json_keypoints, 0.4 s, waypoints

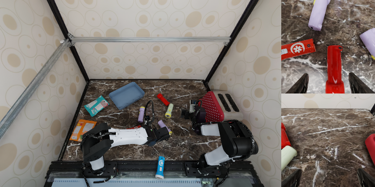R 381 -296 70, 88 -1 -48, 0 -100 2, 93. L 194 19 83, 55 3 -83, 9 -100 2, 65. Camera -124 68 879, 63 -1 -78, 0 -100 1
{"right": {"points": [275.9, -294.8, 127.0, 381.4, -240.0, 68.2, 381.2, -352.7, 70.9]}, "left": {"points": [127.8, 15.3, 183.5, 197.6, -22.9, 84.2, 190.4, 61.3, 82.7]}}

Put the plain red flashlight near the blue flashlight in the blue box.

{"left": {"points": [119.3, -2.4, 184.2, 182.7, -36.7, 79.5, 174.6, 47.0, 81.0]}}
